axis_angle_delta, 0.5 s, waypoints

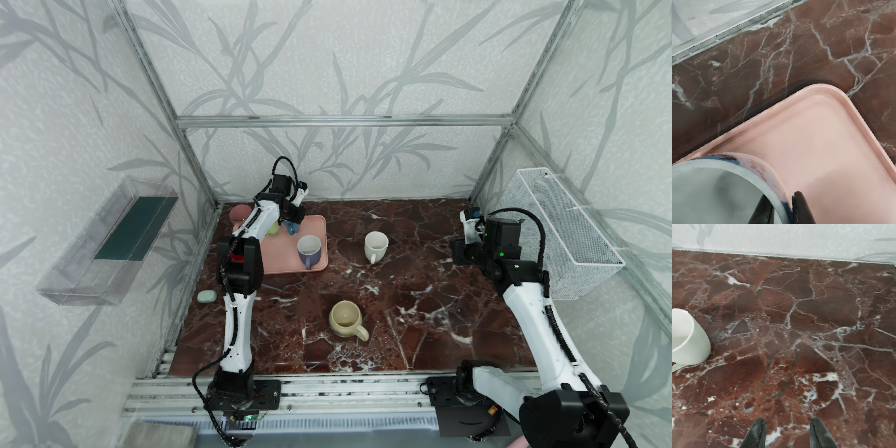R 332 -304 243, 77 7 -64, 10 -100 0, 23. L 580 183 98, 51 -26 -82, -46 -89 0, 11. Camera -128 51 889, 64 -1 -77, -2 -100 0

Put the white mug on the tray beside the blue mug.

right position: 0.0 0.0 0.1; rotation: -0.36 0.00 -0.93 0.9; gripper: 2.4
left position: -1.0 -2.0 4.0; rotation: -0.60 -0.79 -0.09 0.2; gripper: 2.4
